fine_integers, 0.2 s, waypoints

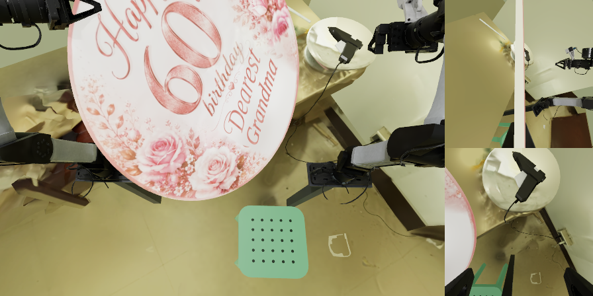R 275 -442 314, 48 0 -88, 3 -100 2, 95. L 227 268 461, 47 -78 -41, -43 -61 67, 6. Camera -224 -14 839, 35 2 -94, 2 -100 -1
27484,-44183,31374,30342,455,7766,9460,22721,26831,46149,20797,-2236,8127,621

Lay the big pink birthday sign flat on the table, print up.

27487,-44181,31373,30342,457,7767,9460,23752,28060,46186,19359,-1078,7665,0
